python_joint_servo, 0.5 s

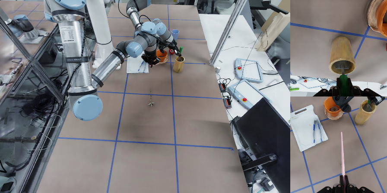R joints 51 -83 129 -92 126 -15, 411 -345 273, 6 16 -98, 93 -36 0, 7. L joints -30 -163 -57 -99 -73 101, 644 -103 182, 61 9 -79, -16 99 -1, 21. Camera 410 -1123 1006, -3 57 -82, 100 5 0
right.servo_j([0.896, -1.443, 2.245, -1.611, 2.191, -0.258])
right.gripper.move(0.007)
left.servo_j([-0.515, -2.847, -0.997, -1.733, -1.278, 1.765])
left.gripper.move(0.021)

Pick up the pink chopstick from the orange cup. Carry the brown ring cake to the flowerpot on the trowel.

right.gripper.move(0.000)
left.servo_j([-0.506, -2.845, -0.964, -1.766, -1.272, 1.761])
left.gripper.move(0.000)
